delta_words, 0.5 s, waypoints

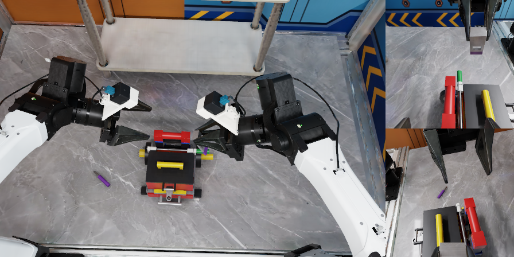R 30 649 294, -87 48 9, 16 11 98, 22. L -90 669 336, 93 36 -1, -1 1 -100, 66. Camera 890, 2 90 43, 100 -2 0

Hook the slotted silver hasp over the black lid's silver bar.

R left 45 up 16 away 27 tipaway 7 ccw 5 tipleft 14 close 12 L right 8 down 1 near 3 tipnear 1 cw 1 tipright 1 close 1
